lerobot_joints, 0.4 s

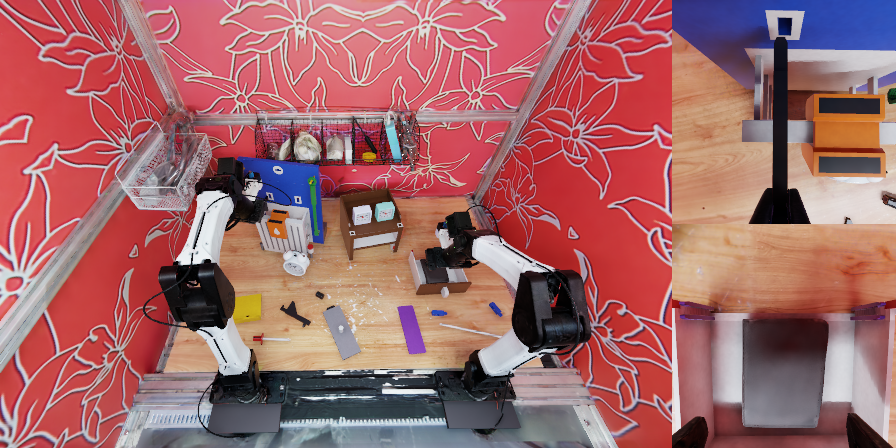R joints 4 90 60 -40 -1 0, 345 -285 90, 34 2 -94, 5 -100 0, 86. L joints 3 102 105 -66 6 13, 424 313 244, 46 -8 -89, -19 -98 0, 8. Camera -153 63 862, 66 0 -75, -1 -100 -1
{"right_j1.pos": 3.9, "right_j2.pos": 90.0, "right_j3.pos": 60.0, "right_j4.pos": -39.8, "right_j5.pos": -0.5, "right_j6.pos": 0.2, "right_grip.pos": 92, "left_j1.pos": 3.4, "left_j2.pos": 102.1, "left_j3.pos": 104.5, "left_j4.pos": -65.9, "left_j5.pos": 6.2, "left_j6.pos": 13.3, "left_grip.pos": 8}

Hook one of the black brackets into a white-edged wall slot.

{"right_j1.pos": 3.9, "right_j2.pos": 90.0, "right_j3.pos": 60.0, "right_j4.pos": -39.6, "right_j5.pos": -0.5, "right_j6.pos": 0.2, "right_grip.pos": 92, "left_j1.pos": 3.3, "left_j2.pos": 103.3, "left_j3.pos": 104.9, "left_j4.pos": -65.1, "left_j5.pos": 6.7, "left_j6.pos": 13.6, "left_grip.pos": 0}
